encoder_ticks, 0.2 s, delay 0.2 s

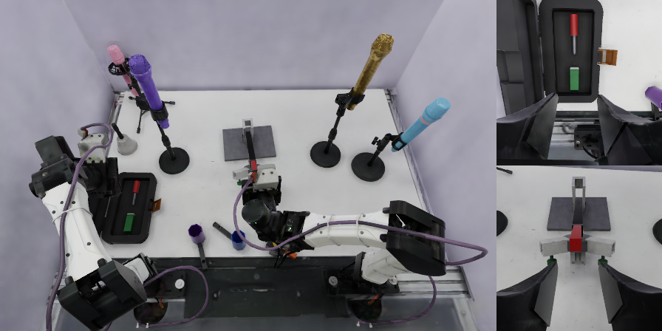R joints 71 86 44 15 63 24, 247 -10 179, 98 12 -19, 12 -99 -1, 51. L joints 31 64 65 -64 17 25, 215 396 211, 54 -2 -84, 2 -100 3, 51. Camera -157 12 948, 51 1 -86, -1 -100 -1
2859,3025,2548,2221,2762,2324,51,2401,2772,2793,1324,2244,2334,51

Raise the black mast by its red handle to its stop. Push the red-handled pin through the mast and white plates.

2878,3069,2517,2332,2805,2290,50,2379,2674,2625,1403,2194,2286,52
